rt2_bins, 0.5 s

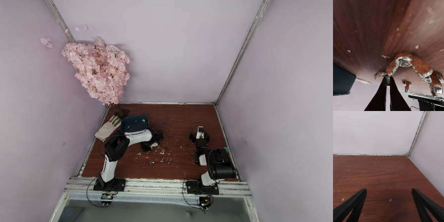R 363 -318 111, 97 -13 -22, -12 -99 7, 93. L 261 126 23, 6 47 -88, -94 -27 -21, 7. Camera -101 -86 930, 63 3 -77, 3 -100 -1

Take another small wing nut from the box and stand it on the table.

0 128 128 128 128 128 128 2 128 126 129 129 128 127 205
